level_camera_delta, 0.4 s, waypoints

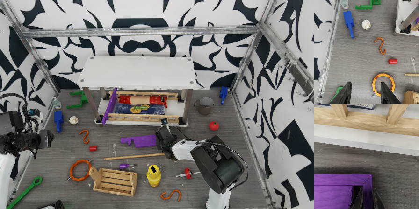R 37 863 479, -5 74 67, 99 -2 10, 14. L -452 663 373, -6 82 57, 99 0 11, 44. Camera 889, 0 77 63, 100 1 0

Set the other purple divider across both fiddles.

R496471506506502504486 L500500500500500500499
